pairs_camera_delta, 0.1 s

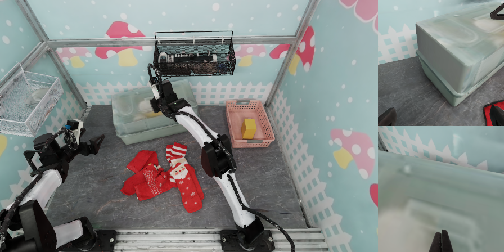R -162 -127 943, -49 -24 84, 82 -45 36, 0. L -414 36 825, 35 -52 78, 93 28 -24, 94. Camera 881, 0 -62 -78

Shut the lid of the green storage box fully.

R: position x=+17 y=-7 z=-38 rotation rx=+0.2 ry=+0.0 rz=+0.0 grip=+15 | L: position x=+0 y=+0 z=+0 rotation rx=-0.1 ry=-0.1 rz=+0.0 grip=+1
